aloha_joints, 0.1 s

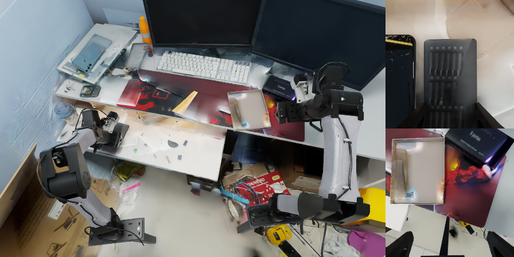R joints -14 77 98 -84 -5 -11, 276 -357 303, 46 0 -89, -2 -100 -1, 92. L joints 9 106 62 -23 12 29, 403 342 24, 40 -14 -91, -38 -92 -3, 59. Camera -97 5 936, 49 -3 -87, -10 -99 -2
[0.150, 1.844, 1.086, -0.402, 0.210, 0.500, 0.64, -0.238, 1.339, 1.709, -1.463, -0.096, -0.188, 1.00]

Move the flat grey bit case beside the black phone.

[0.158, 1.860, 1.064, -0.359, 0.270, 0.522, 0.52, -0.238, 1.339, 1.709, -1.463, -0.096, -0.188, 1.00]
